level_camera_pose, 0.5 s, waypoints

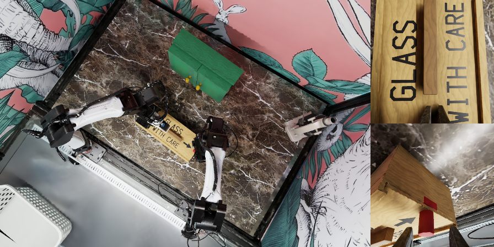R 44 1126 20, -34 94 -10, 22 -2 -98, 36. L -121 1144 140, 40 85 -33, -60 -3 -80, 8. Camera 1229, 0 99 12, 100 0 0
R511781255466594490522498402036 L470786285540585467440497420008

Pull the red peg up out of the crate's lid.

R512785256466594492522500402036 L471788286542585468440500420008
